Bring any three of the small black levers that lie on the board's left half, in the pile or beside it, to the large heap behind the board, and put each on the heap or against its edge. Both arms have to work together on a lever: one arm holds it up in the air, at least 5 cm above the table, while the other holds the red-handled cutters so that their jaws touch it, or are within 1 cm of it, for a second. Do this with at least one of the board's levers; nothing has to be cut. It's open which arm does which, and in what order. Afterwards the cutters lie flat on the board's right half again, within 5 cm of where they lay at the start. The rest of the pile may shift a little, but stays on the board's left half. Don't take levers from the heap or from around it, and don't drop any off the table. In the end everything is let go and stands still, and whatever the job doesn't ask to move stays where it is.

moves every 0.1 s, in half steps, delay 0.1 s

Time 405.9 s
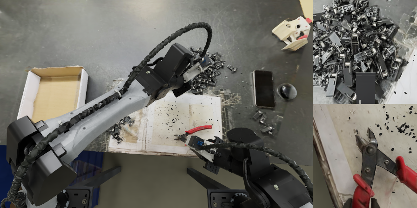C573 R534636248445578529546500589019 L533624310556573540545515412014

R500534484497496503490 L531536547511498515490
R501534482496496501490 L535532548512498511490
R503536480496496501490 L528548536508498510490
R504534484496496501490 L517558521504500509490
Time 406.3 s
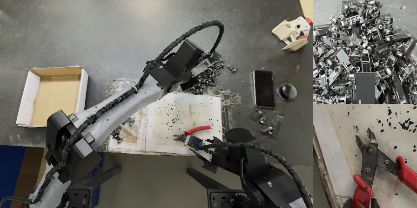C573 R534638248444578529545499589019 L539628318552573544545521413014

R504534483496496501490 L518548519505500505490
R504532483494496500490 L515540514
R502526482496496501490 L512520511
R503520480496496501490 L512500509506502500490
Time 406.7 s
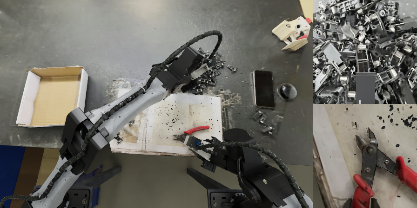C573 R534641249444578529545499589019 L540637319549575543544521413014

R505520479496496501490 L514492510507502498490
R505520479494498500490 L514492510507502498490
R505518479494496500529 L512496509506500500519
R503514480494496500529 L509500506506500500519
